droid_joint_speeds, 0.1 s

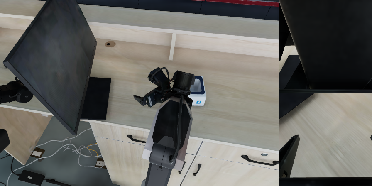R joints -18 104 -58 0 50 -35, 396 -341 82, 68 60 -43, 65 -76 -3, 105. L joints -33 140 -102 -34 -57 1, 406 -93 129, 0 -100 -2, -100 0 5, 46. Camera -124 -321 690, 64 1 -77, 0 -100 -1

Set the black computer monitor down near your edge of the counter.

[-0.02, 0.00, -0.04, 0.07, -0.02, -0.03, 0.00, 0.01, -0.02, 0.06, -0.01, 0.03, -0.02, 1.00]
